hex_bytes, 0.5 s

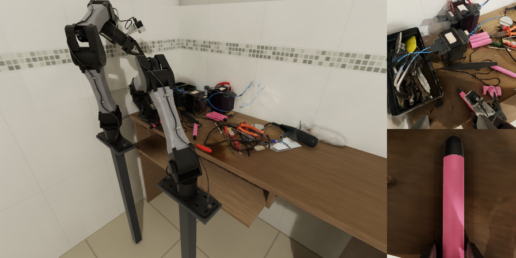R -198 474 909, 24 88 42, 88 -1 -47, 32. L -249 143 987, 71 65 28, 38 -1 -93, 47. Camera 490, 0 49 87, 100 0 0

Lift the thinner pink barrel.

83F83875E8148067D3ECF8008008008008008007FE
